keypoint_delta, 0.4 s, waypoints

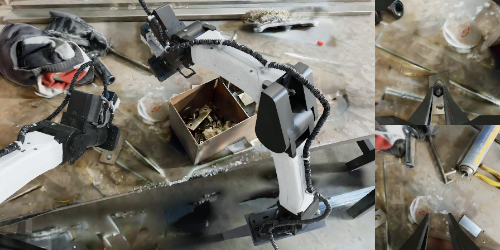R -59 575 480, -33 86 39, 76 -1 66, 34. L -197 643 301, 14 87 47, 96 0 -28, 19. Camera 700, 3 89 46, 100 -4 0

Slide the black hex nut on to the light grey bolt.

R500500500497500497503500503 L502518503495502498503502495
